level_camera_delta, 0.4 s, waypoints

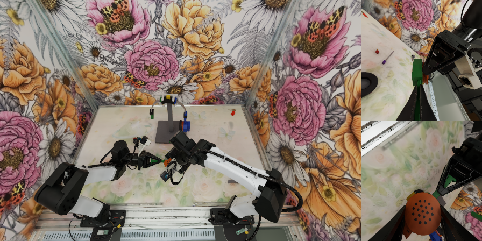R -44 705 332, -50 85 18, -66 -51 55, 61. L -109 718 349, 100 6 -4, 1 -68 -74, 7. Camera 887, 0 77 64, 100 0 0

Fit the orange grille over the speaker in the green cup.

R498494497500498502513 L499506508494495502493
